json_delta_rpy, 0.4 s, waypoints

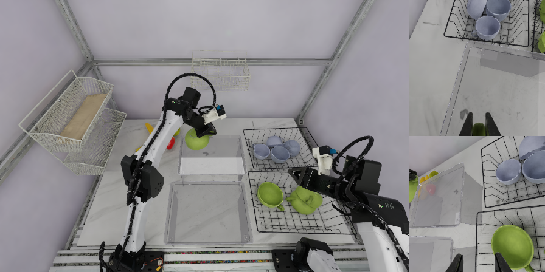R 232 -264 252, 69 39 -61, 1 -85 -53, 33. L 448 7 229, 15 -67 -72, -98 -20 -2, 11. Camera -55 59 796, 64 -1 -76, -1 -100 1

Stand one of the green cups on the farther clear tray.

{"right": {"position": {"x": -28.4, "y": -39.5, "z": -50.8}, "rotation": {"roll": -7.4, "pitch": 19.4, "yaw": -13.1}, "grip": 0.36}, "left": {"position": {"x": 8.4, "y": 9.1, "z": -31.7}, "rotation": {"roll": 7.8, "pitch": -0.8, "yaw": -1.3}, "grip": 0.00}}
